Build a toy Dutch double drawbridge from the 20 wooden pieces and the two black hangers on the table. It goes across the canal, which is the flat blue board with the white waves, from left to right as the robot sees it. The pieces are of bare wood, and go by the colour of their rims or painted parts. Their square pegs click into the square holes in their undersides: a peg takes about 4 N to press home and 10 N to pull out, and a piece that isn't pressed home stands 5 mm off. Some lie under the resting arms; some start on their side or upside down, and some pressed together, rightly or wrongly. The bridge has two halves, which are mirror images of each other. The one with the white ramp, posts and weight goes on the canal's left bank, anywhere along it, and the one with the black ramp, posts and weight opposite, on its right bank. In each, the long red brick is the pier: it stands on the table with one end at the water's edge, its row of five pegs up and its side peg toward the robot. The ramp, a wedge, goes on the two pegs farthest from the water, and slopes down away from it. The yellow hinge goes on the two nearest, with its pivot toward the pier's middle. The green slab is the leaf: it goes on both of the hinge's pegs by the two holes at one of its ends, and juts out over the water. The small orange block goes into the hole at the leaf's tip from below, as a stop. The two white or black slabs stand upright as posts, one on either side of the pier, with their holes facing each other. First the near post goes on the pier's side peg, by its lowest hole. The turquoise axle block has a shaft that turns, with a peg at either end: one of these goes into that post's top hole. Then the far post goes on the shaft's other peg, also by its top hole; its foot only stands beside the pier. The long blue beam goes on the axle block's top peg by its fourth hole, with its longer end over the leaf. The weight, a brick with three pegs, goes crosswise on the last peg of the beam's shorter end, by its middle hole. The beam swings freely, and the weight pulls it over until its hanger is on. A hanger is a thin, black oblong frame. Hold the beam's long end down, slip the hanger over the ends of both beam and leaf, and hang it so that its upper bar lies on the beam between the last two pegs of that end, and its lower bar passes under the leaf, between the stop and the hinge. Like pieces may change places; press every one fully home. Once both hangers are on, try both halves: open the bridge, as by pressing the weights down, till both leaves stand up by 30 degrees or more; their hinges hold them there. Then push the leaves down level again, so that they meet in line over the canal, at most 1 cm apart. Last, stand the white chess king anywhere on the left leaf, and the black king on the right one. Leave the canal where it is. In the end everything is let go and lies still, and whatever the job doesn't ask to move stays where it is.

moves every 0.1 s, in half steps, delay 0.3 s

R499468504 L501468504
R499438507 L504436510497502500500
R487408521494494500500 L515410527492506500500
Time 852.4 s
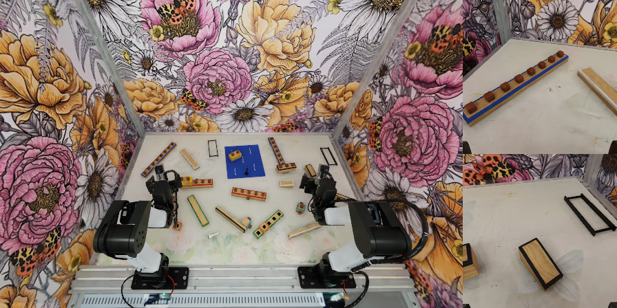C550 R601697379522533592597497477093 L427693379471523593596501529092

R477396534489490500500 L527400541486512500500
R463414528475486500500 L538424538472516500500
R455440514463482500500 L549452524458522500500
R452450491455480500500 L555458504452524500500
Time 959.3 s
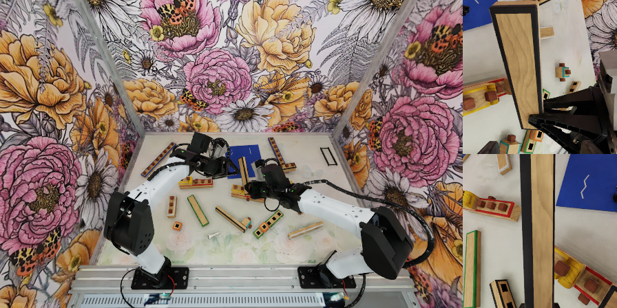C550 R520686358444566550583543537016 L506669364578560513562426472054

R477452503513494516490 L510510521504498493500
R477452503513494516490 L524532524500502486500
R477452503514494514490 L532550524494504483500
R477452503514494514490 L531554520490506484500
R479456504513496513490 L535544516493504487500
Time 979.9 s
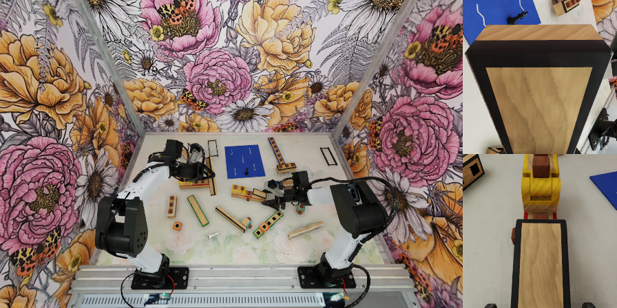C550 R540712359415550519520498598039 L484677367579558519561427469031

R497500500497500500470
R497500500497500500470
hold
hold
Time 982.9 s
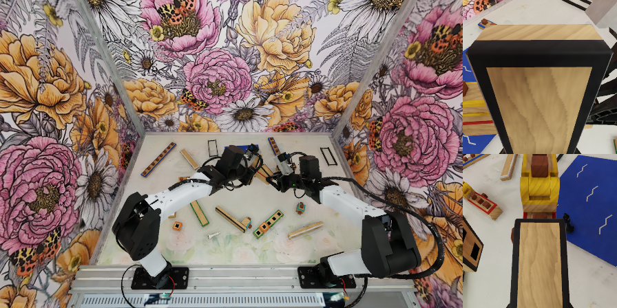C550 R544685368430553548568530566032 L526669371563556554567496426031

R499450516524498504490 L503464540517488494490
R499450516524498504490 L503464540517488494490
R499450516524498504490 L503464540517488494490
R499450516524498504490 L503468534516490493490
R499450516524498504490 L501480524510494496490
R499450516524498504490 L500492514506496497490
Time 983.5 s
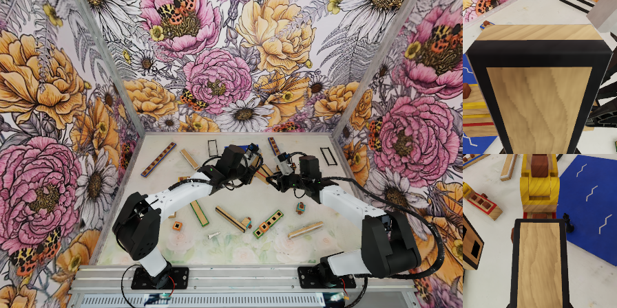C550 R544685368430553548568531566032 L527667372562554557569497427031

R499450516524498504490 L500498508
R497456514521498504490 L500498506
R497468511517498503490 L499500504
R497482508510498501490 L499500504
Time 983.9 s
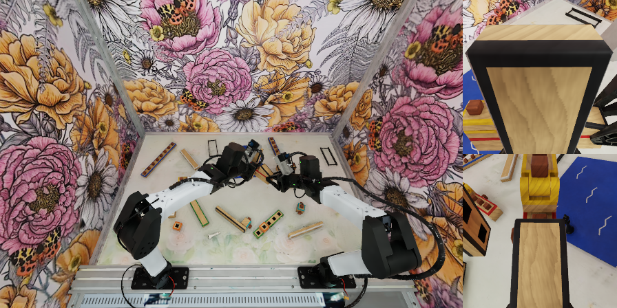C550 R544683369430552549568529567032 L527664375562550560570499429031

R499490504
R499492504
R497492503
R496494496
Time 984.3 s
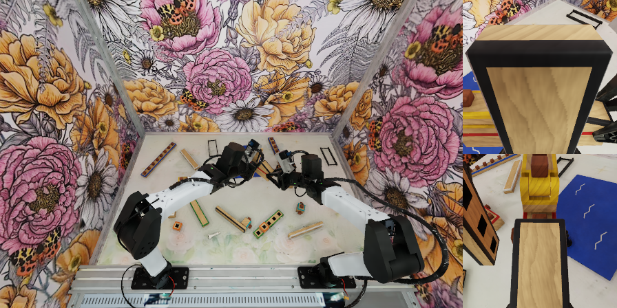C550 R543679370429548552568526569032 L527664375562550561570499429031

R494496491501500501490
R494500489
R494506486497500500490
R493514482
R494518480494502497490
R497520480493502499490
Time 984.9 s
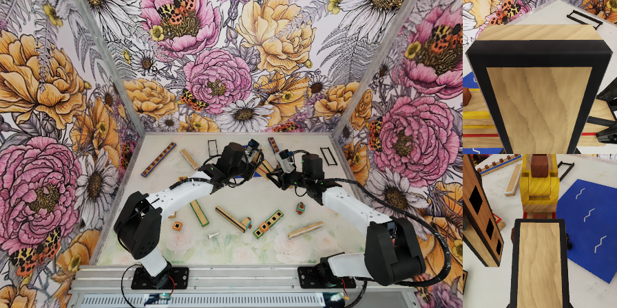C550 R543677369428546552567524570032 L527664375562550561571499429031

R500520486493504499490
R503522492493504499490
R504522493493504499490
R503522494493504499490
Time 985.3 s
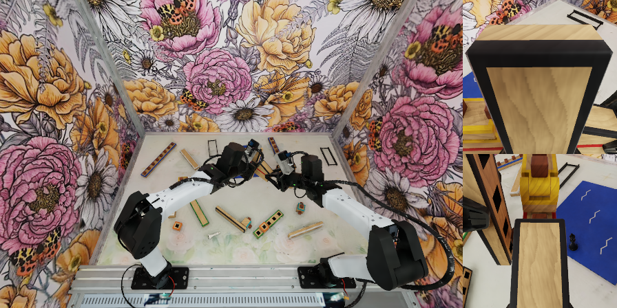C550 R542677367428546552566523571032 L527664375562550561571499429031

R503520494493504499490
R501520493493504499490
R501520493493504499490
R501520493493504499490
R503520494493504499490
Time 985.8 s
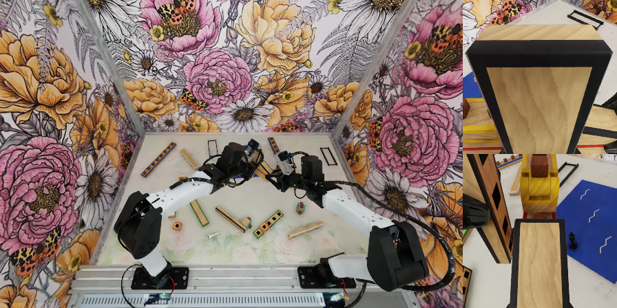C550 R542677367429547552567523571032 L527664375562550561571499429031

R504520493493502499490
R503518492493502499490
R503520492493502499490
R503520492492502500490
R503518492492502500490
R501518493492502500490
R501520493493502499490
R503518494493502499490
R501518493493502499490
R501520493492502500490
R501518493492502500490
R503518492492502500490
R504518493493502499490
R501518493493502499490
R501518493493502499490
R501518493492502500490
R501518493493502499490
R499516493496502499490
R499520493493504499490
R499524490492504497490
R500524492492504497490
R503524492492504497490
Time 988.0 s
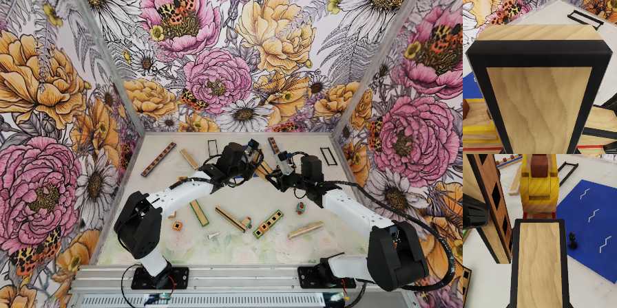C550 R541677367429547552567523571032 L527664375562550561571499429031

R504524493493504499490
R504524493493504499490
R503522492493504499490
R503518494493504499490
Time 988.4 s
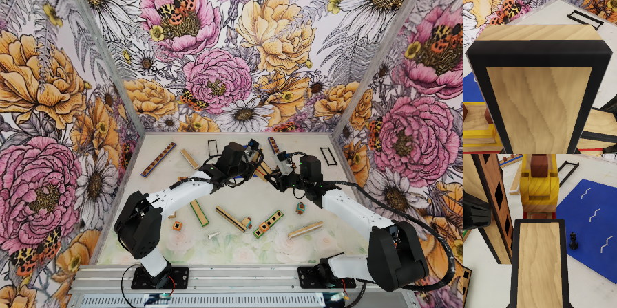C550 R541677367429547552567523571032 L527664375562550561571499429031

R503518494493504499490
R503516494493504499490
R503518494493504499490
R503516494493504499490
R501518493493504499490
R501516493494502500490
R501516493494502500490
R501516493494502500490
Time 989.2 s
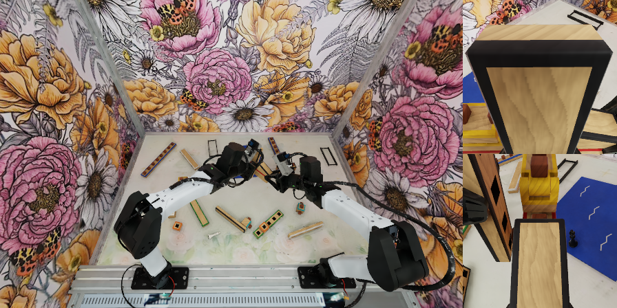C550 R541678367430548552568523570032 L527664375562550561571499429031

R501516493494502500490
R501516493494502500490
R503516494494502500490
R501516493494502500490
R501514496494502500490
R501512496
R501512496
R501512496
R501512496
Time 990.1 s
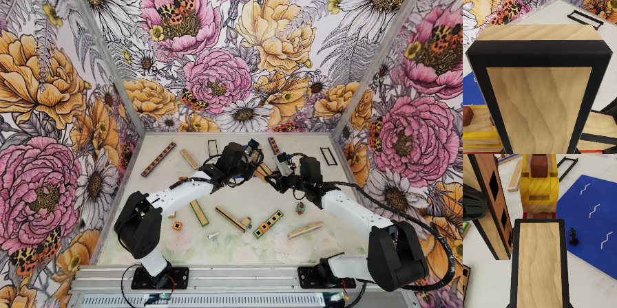C550 R541679366430548552568524570032 L527664375562550561571499429031

R501512496
R501512496
R500510497
R500506500
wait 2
R499500501
R497496500503498500490
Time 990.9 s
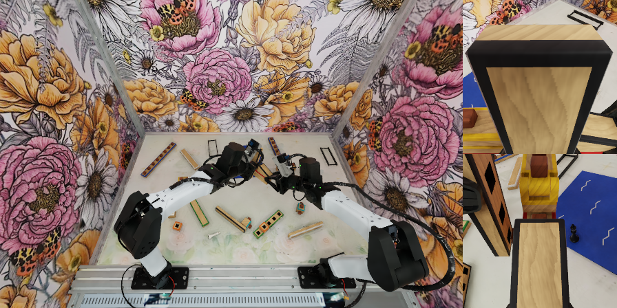C550 R541680366430549551568525569032 L527664375562550561571499429031

R496496499
R496496499
R493494499501496501490
R494494497
R496494499
R496494499
R496494499
R496494499
R496494499
R496494499
R496494499
R496494499
R496496499
R496496499
R496496499
R496496499
R496496499
R496496499
R497496500
R497496500
R497496500
R497496500
R496496499
R497496500
R497496500
R497496500
R496496499
R497496500
R497496500
R497492503
R496488504504500501490
R496488504
R496488504
R500490506504500501490
R501490507
R501490507
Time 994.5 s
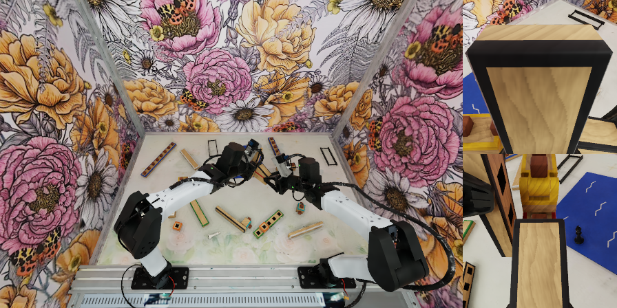C550 R540679365428548550566525571032 L527664375561550561571499430031

R501490507
R501490507
R501490507
R501490507
R501490507
R501490507
R501490507
R501490507
R501490507
R500492506
R500494503
R500494503 L501504499
R500494503 L500504497
R500494503 L500504497
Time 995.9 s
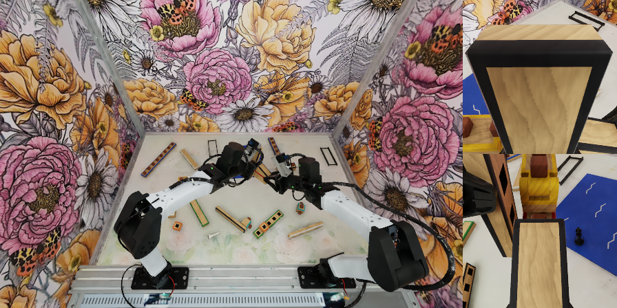C550 R540679365428548551566525571032 L527664376561549562571499430031

R500494503 L500504497
R500494503 L501504499
R499494501 L501504499
R499494501 L500504497
R499494501 L500504497
R500494503 L500504497
R499494501 L500504497
R499494501 L500504497
R499494501 L500504497
R500494503 L501504499
R497496500501502501490 L500502500
R496498496500502500490 L500500500
R479492479499492504490 L504490504503500497490
R463484463500482508490 L508482509507500493490
R452478449499472513490 L513474513510500490490
R439472433497462517490 L516466518514500489490
R434470428500458517490 L518464518516500487490
R431470422503454514490 L520462520517500486490
R434470425500450520490 L518462521516500484490
R437470428499444524490 L518462521514500486490
R435472423491448525490 L517464520514500486490
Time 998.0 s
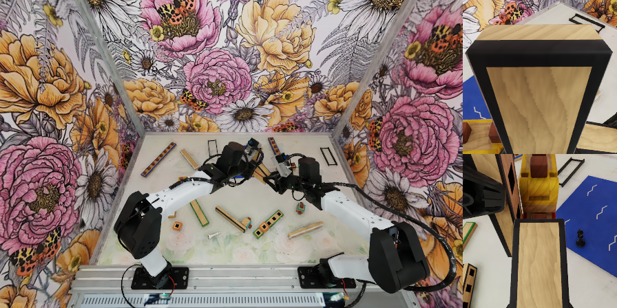C550 R539678365428547551566524571032 L527663376562548562571500430031

R432474421486454528490 L518464518516500487490
R428476416489458523490 L517466517514500489490
R427476415491464520490 L517466517514500489490
R430476418496458518490 L517468517513500487490
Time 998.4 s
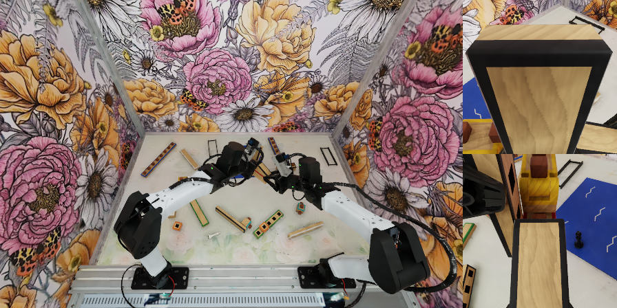C550 R540678365428547551566524571032 L527663376562547563571500430031

R434478422497450520490 L517468517513502487490
R448484439499458516490 L513476513509502492490
R459490450497468511490 L511484509506502494490
R466494460499474510490 L510490504504502496490
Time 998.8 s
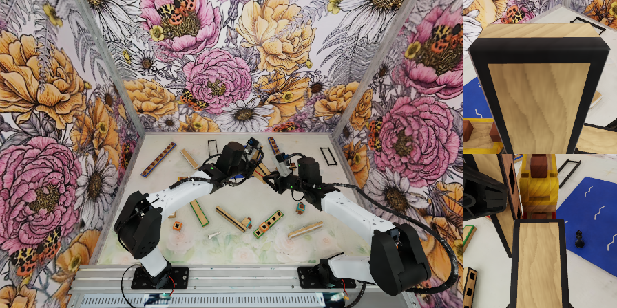C550 R539677365429547552568525569031 L527663377561547563572500430031

R470496465499476507490 L508492503
R476500470499480507490 L507496501501502499490
R482502476499484504490 L503498500
R486504480499488504490 L501502499500502500490
R490506484499490501490 L501504499499502501490
R493506487499492501490 L501506496
R497508492499496499490 L500508494496502501490
R501510496499498499490 L499510493494502503490
R503510497 L499512493494502503490
R501510496 L499512493496502504490
R499510496 L499510493496502504490
R497510494 L499510493496502504490
R499510496 L499510493494502503490
R499510496 L499512493494502503490
R499510496 L499512493494502503490
R499510496 L499510493496502504490
R499510496 L499510493496502504490
R499512496 L499512493496502504490
R499510496 L497512494494502503490
R499510496 L497510494494502503490
R499510496 L499512493494502503490
R499510496 L499510493496502504490
R500510497 L499510493496502504490
R500510497 L499510493496502504490
R499510496 L499510493494502503490
R499510496 L497512494494502503490
R499510496 L499510493494502503490
R499510496 L499510493494502503490
R499510496 L499510493496502504490
R499510496 L499512493496502504490
R500510497 L499510493494502503490
R500510497 L499510493494502503490
R500510497 L499510493494502503490
R499510496 L499510493494502503490
R499510496499498499525 L499512493496502504490
R499510496499498499525 L499510493
R499510496499500499522 L499510493
R508524497490506496500 L503496500
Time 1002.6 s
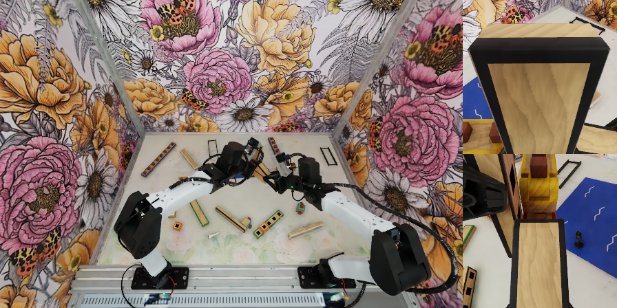C550 R539677365429547552567524570033 L527663376562547563571500430031

R513532496487508493500 L506486503504500496490
R514536494486510491500 L507482504506500494490
R534522486486510491500 L507482504506500494490
R551508475486510491500 L506480506507500493490
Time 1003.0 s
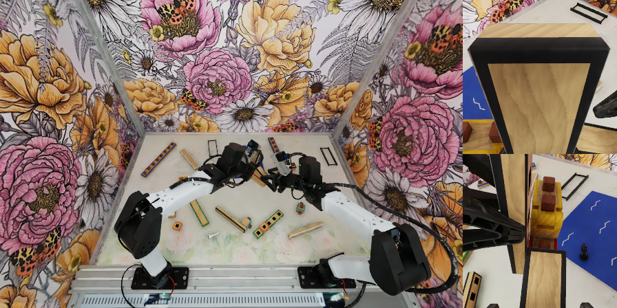C550 R537674365425542552563522574055 L526666375560553561571500430031

R565498461484510493500 L506480506507500493490
R574498452482512493500 L507480507507500493490
R555522459477510491500 L507480507507500493490
R534544469473508490500 L507480507507500493490
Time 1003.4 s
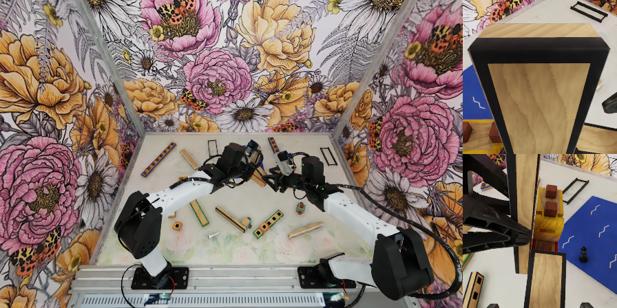C550 R541669364425539553563520575055 L526666375559553560571500430031

R520560480470508490500 L507480507507500493490
R518562487470510490500 L507480507507500493490
R518558490472510491500 L506480506507500493490
R518556493472512491500 L506480506507500493490
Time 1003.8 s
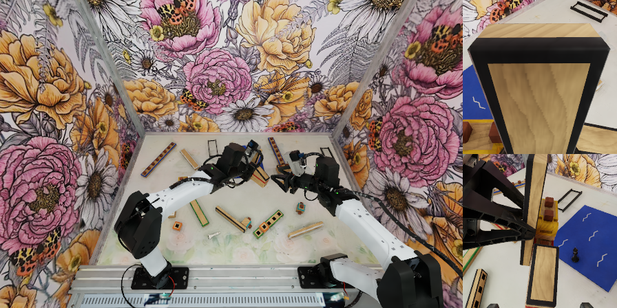C550 R546664360424537554563518576055 L526666375559553560571500430031

R518554493473512490500 L506484506506500494490
R518554493473512490500 L504486504504500496490
R520554494473512490500 L503488503
R520554494475512491500 L503488503
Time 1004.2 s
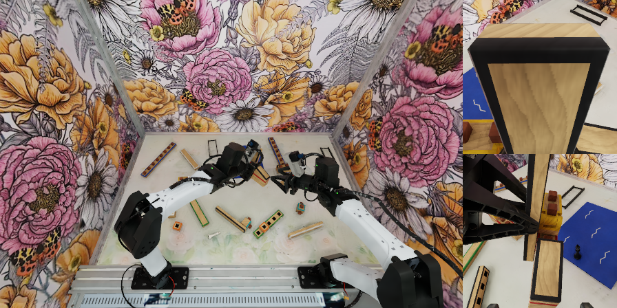C550 R546664359424538553563519576055 L526665375560551561571500430031

R520554494475512491500 L503488503
R520554494475512491500 L503488503
R518554496475512491500 L503488503
R518554496475512491500 L503490503
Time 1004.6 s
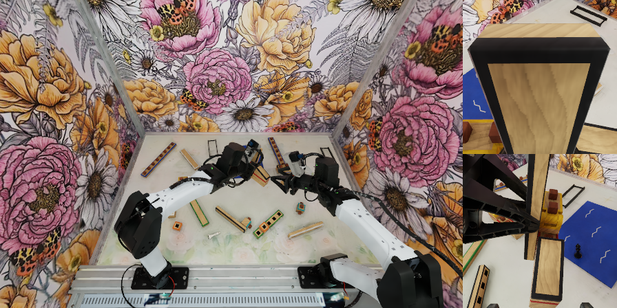C550 R546664359424538553563519576055 L526665375560551561571500430031

R520554494475512491500 L503490503
R520554494475512491500 L501494501
R520554494475512491500 L500494500
R518554496475512491500 L500496500
R518554496475512491500 L500496500
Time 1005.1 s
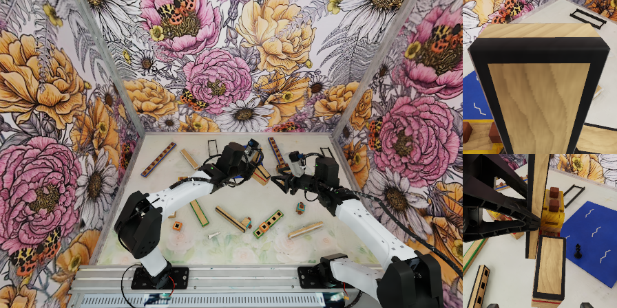C550 R546664359424538553562519576055 L527665376561550562571500430031

R518552496475512491500
R518550496477512491500 L500496500
R518548496477512491500
R517546497477512491500
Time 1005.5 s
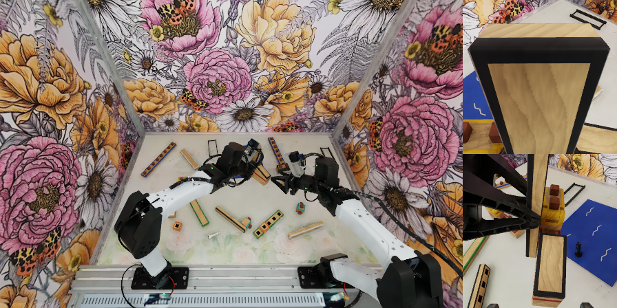C550 R546665359424539553563519576055 L527664376561550562571500430031

R517548497477512491500
R518546499479512493500
R518546499479512493500
R518546499479512493500
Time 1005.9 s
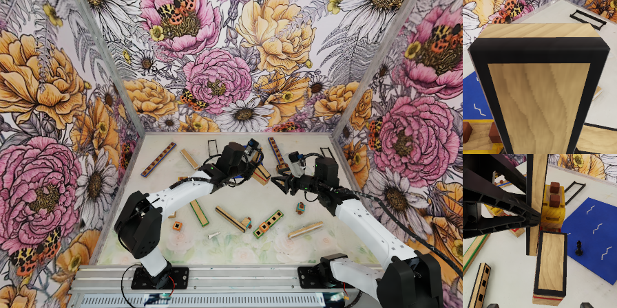C550 R546665359424539552563520575055 L527664376561550562571500430031

R496562490476510487500 L479490501497488500490
R473576482473508482500 L459482504493474501490
R442602464469506474500 L419464501490450504490
R424622449468506467500 L384446497489430506490
R422634436470508462500 L352418490493414504490
R431640431476512456500 L335402481499406504490
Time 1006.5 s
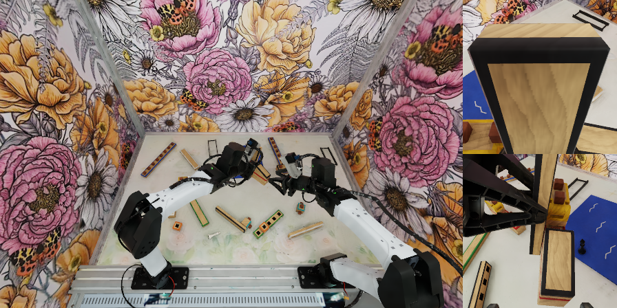C550 R539668356424543549561519577055 L524665376556552564577497436031

R445636425486516455493 L328408471503408506490
R452628421493516453493 L325424463504410507490
R468620425500518458490 L337444459504420510490
R475610432507518459494 L354454459504430513490
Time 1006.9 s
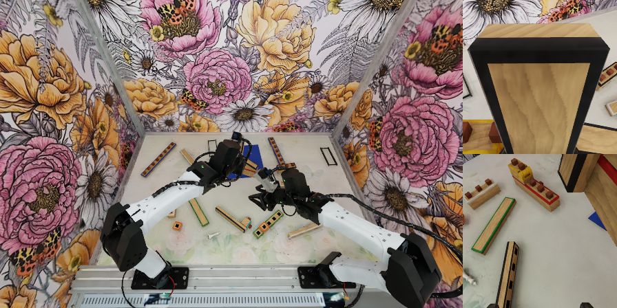C550 R520682342427557538555516582053 L505651375528552580595495470031

R489602466509522466500 L395470469501452513490
R496596496507524473500 L429482477501468513490
R516574518506524480500 L453492484500480511490
R527552521504522484500 L463496486499486513490
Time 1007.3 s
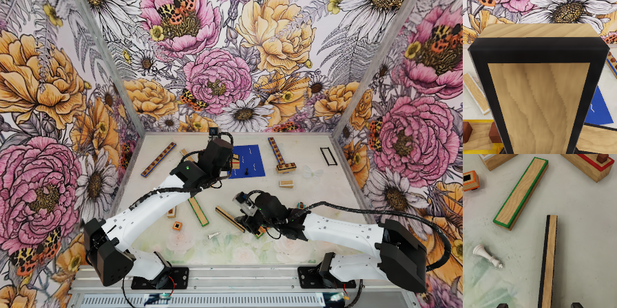C550 R508695326434567535552507585043 L488643370502550587600495501031

R531534514501518487500 L469494486499488513490
R531532509501516487500 L470494487500490511490
R534536506499516484500 L472492489500490511490
R535538504499514484500 L473492490500492511490
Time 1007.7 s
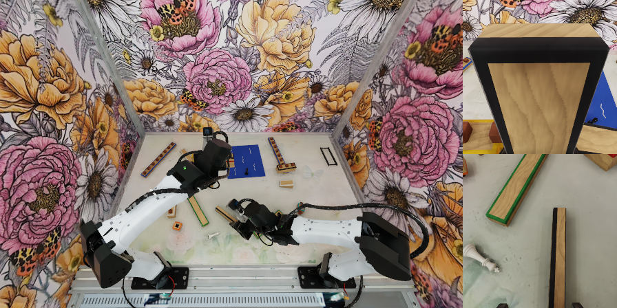C550 R506699328437567540556503583043 L485643370497550587600496506031

R535538502497514483500 L472492489500492511490
R535538502496514484500 L473492490500492511490
R535538502497514483500 L473492490500492511490
R535538502497514483500 L473492490500492511490
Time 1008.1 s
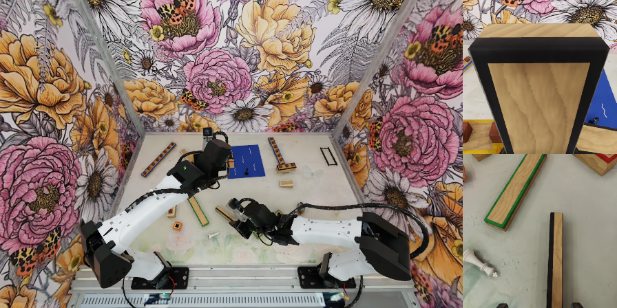C550 R506699328437566541557503582043 L485643370497550587600496506031

R535538502497512483500 L473492490500492511490
R535538502496512484500 L472492489500492511490
R534538500496512484500 L476492490500492508490
R534538500496512484500 L480492491500494506490
R534540500497512483500 L487492493500496506490
R534538500497512483500 L489494494
R534538500496512484500 L489494494
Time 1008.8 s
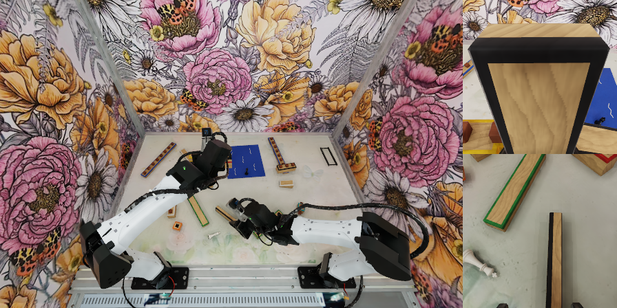C550 R506699329437566541557503582043 L483643369494550586600499508031

R535540502497512483500 L489496494
R534538500496512484500 L490496496
R534540500496512484500 L490496496
R534540500497512483500 L490496496
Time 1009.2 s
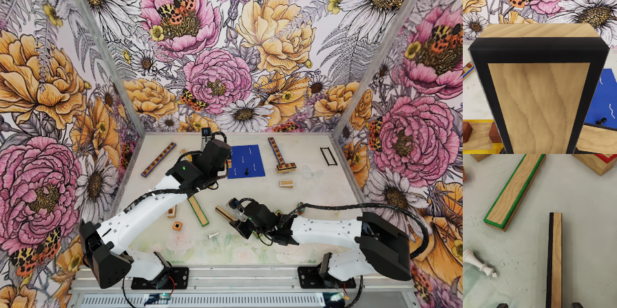C550 R506699329437566541557503582043 L483643369494550586600499508031

R534540500497512483500 L490496496
R534538500496512484500 L490496496
R534538500496512484500 L492496494
R534540500496512484500 L493498496
R534538500497512483500 L496498496
R534538500497512483500
R534538500496512484500
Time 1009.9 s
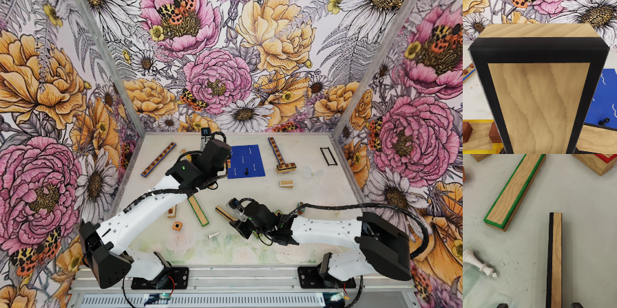C550 R506699329437566541557503582043 L482642369492550586600500509031

R534538500496512484500
R534540500497512483500
R534534503497514483500
R534530503497514480500
R534530503497514480500
R534530503496514482500
R533530502497514483500
R533530502497512483500
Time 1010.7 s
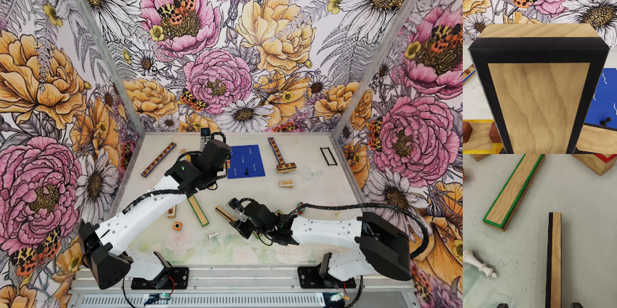C550 R506699329438567541557502582043 L482642368492550586600501509031

R533530502497512483500
R533530502497512483500
R531530500497512483500
R533530502497512483500
R533530502497512483500
R533530502497512483500
R533530502497512483500
R533530502497512483500
R528528500497512486500
R521522499497508489500
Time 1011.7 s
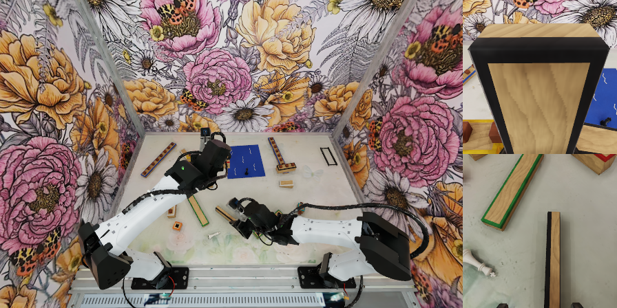C550 R506699329439567542558502582043 L482642368492550586600501509031

R516518499497506492500
R513516499499504493500
R510514499499502493500
R508512497
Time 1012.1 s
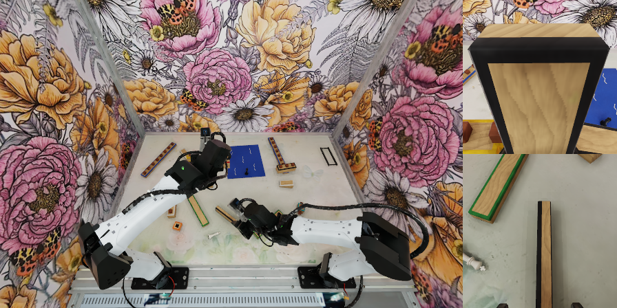C550 R509701329443570544561500579043 L482642368492550586600501509031

R508512497
R506510497
R506510497
R506510497
